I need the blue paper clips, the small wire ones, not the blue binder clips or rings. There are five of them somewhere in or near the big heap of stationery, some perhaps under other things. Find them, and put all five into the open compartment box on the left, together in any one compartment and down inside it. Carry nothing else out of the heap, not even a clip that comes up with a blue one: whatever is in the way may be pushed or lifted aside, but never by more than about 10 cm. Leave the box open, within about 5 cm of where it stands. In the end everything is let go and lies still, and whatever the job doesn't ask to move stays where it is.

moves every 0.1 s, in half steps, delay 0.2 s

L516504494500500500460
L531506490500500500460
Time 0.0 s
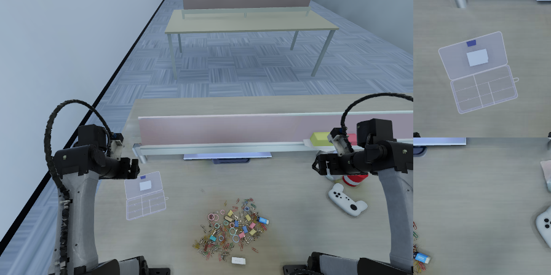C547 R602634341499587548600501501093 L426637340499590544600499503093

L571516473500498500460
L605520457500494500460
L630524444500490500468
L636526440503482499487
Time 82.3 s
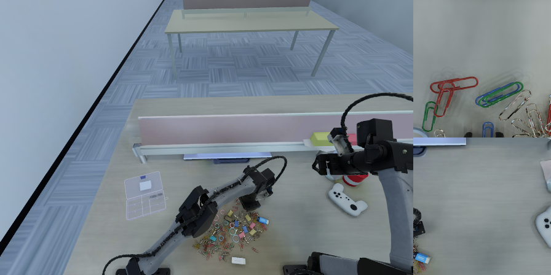C547 R602634341499587548600501500093 L542709335499600499532499405018

L499508497
L500508496
L499510497
L499508497
L500508496
L499510497
L499510497
L500508496
L500510496
L501506498499502502482
L501502498499502502482
L501502498499502502495
L502502496
L502502496
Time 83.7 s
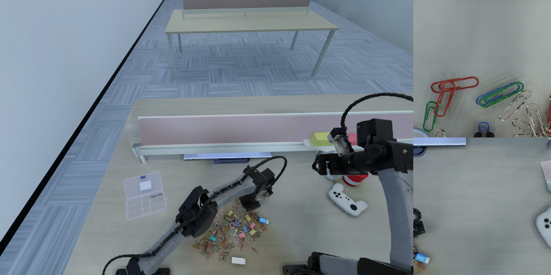C547 R602634341499587548600501500093 L542709335499600499532500405005

hold
L504480500502502496496
L508460501503502493496
L514432504508502488496
L516406507511502481496
L516392507512502479496
L516386507514502478496
L512430503508500486496
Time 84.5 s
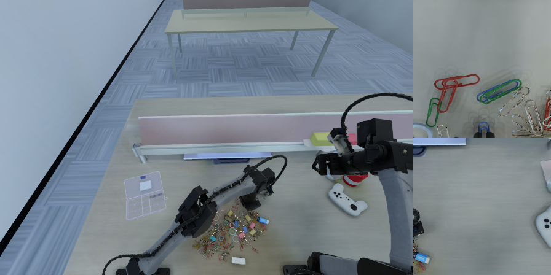C547 R602634341499587548600501500093 L542706335501600500532500405005

L506478501502500496496
L503494497
L503494497
L503496497
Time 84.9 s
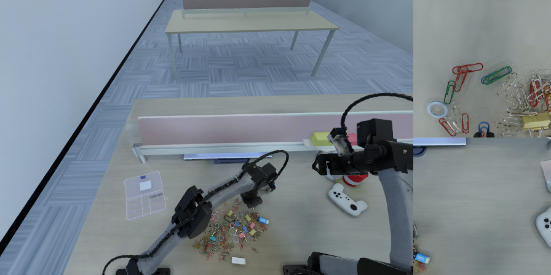C547 R602634341499587548600501500093 L543699336506600503532501405006

L503496499
L505496498
L504496500
L504496500
L503496499
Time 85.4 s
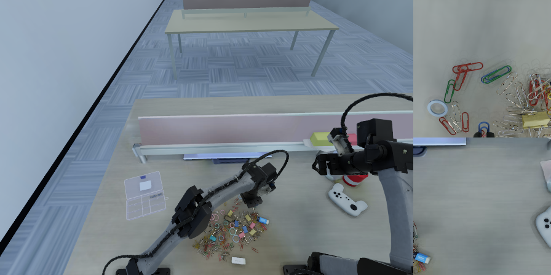C547 R602634341499587548600501500093 L543699336505600503533501405005

L503498499
L503498497
L503498499
L503498497
L503496499
L500484500502502495496
L497470501503502493496
L461454509507502490496
L430430519512502483496
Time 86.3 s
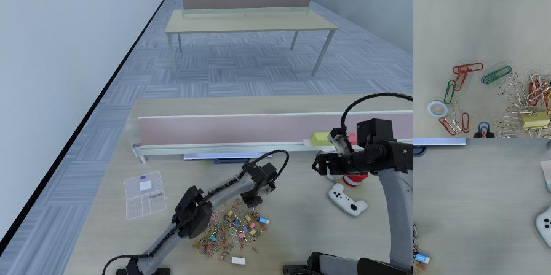C547 R602634341499587548600501500093 L543699335505600503533501405006

L388422529517502481496
L367424552521502477496
L357444561524502480496
L354464557523506484496
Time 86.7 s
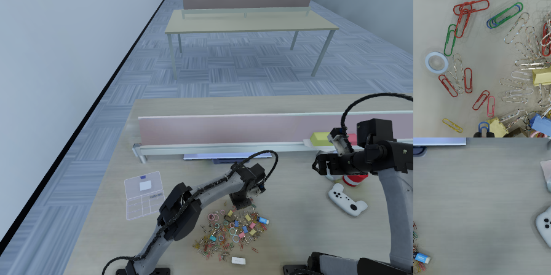C547 R602634341499587548600501500093 L528696334504600503533501406006

L354476553523510488496
L353476550524512491496
L350474551525512494496
L346472550526512496496
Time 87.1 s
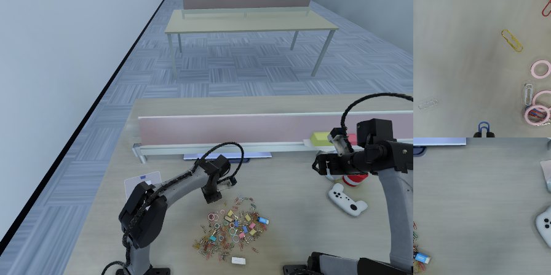C547 R602634341499587548600501500093 L496694341506599509536506407006

L341476547525514502496
L338478544524514506496
L335486540517516510496
L332492537514516513496
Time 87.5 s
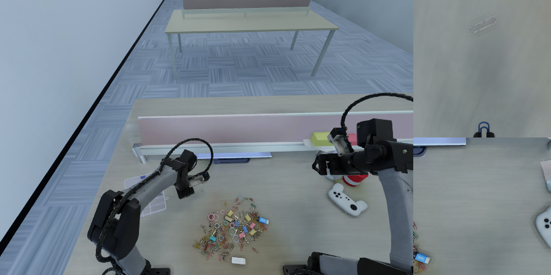C547 R602634341499587548600501500093 L468692347505599516538513408006

L360522523500516511496
L391548508487518510496
L442558498482518505496
L475556493481516503496
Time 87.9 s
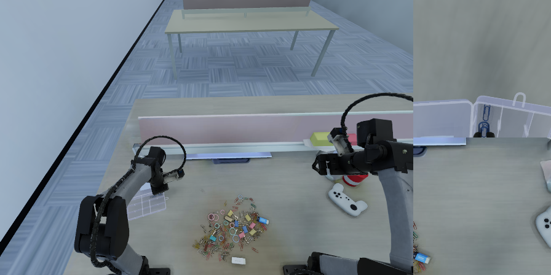C547 R602634341499587548600501500093 L442695351499599515538515408006

L495532498489512500496
L498520499494508499496
L499514502496506498496
L498508504
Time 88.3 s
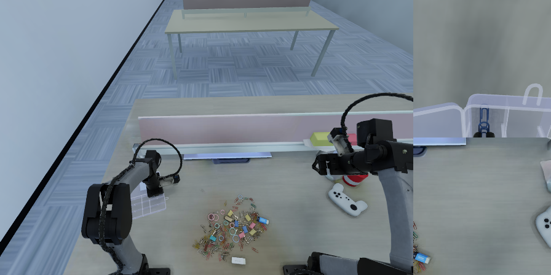C547 R602634341499587548600501500093 L440703350498600505532505406005

L500502504
L499498506
L499496506
L500496504
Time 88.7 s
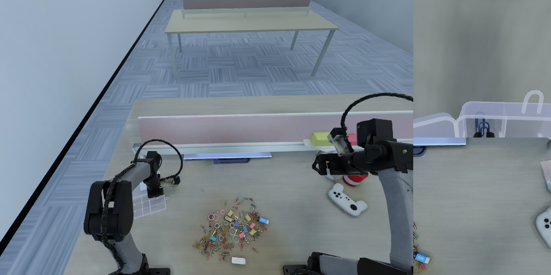C547 R602634341499587548600501500093 L440705349498600503531503405005

L500496504
L500496504
L500496504
L498498504
L498498504
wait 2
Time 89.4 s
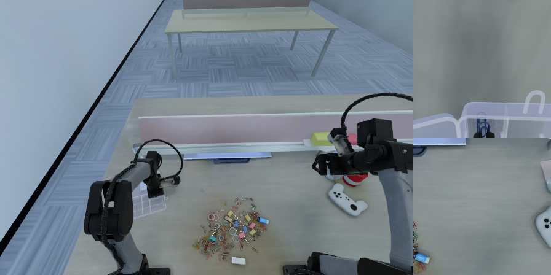C547 R602634341499587548600501500093 L440705350498600503530504405006

hold
hold
hold
L503498499
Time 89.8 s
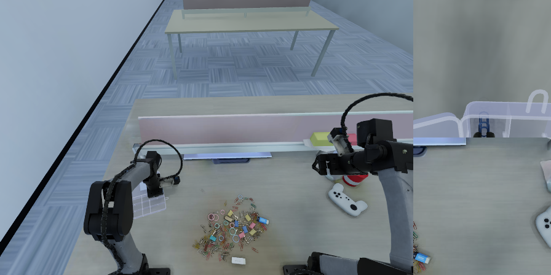C547 R602634341499587548600501500093 L439705350498600504530504405006

L503498499
L503498499
hold
hold
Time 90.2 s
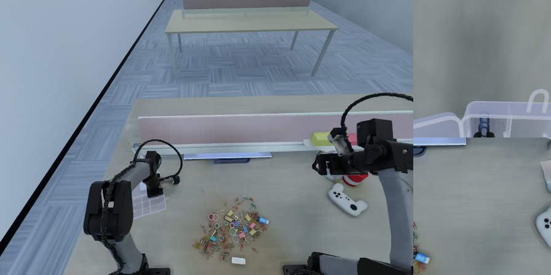C547 R602634341499587548600501500093 L439705350499600504530504405006

hold
L501498498500500500514
L500498500500500500508
L500498500500500500505
hold
